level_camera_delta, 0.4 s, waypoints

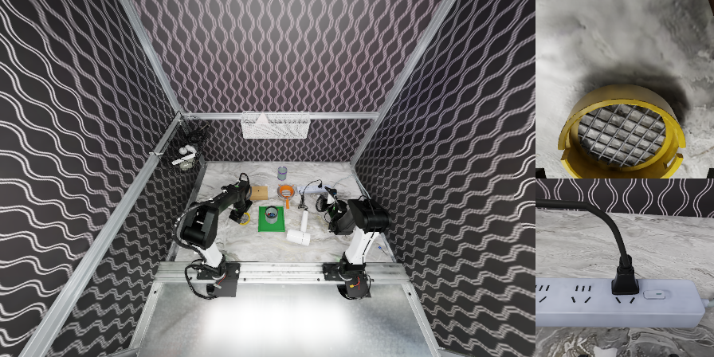R 348 829 525, -6 26 96, 100 -1 6, 44. L -152 840 405, 1 100 1, 46 -2 89, 92. Camera 887, -1 78 63, 100 1 0

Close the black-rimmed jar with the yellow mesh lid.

R500500500500500500501 L500522501499500500501
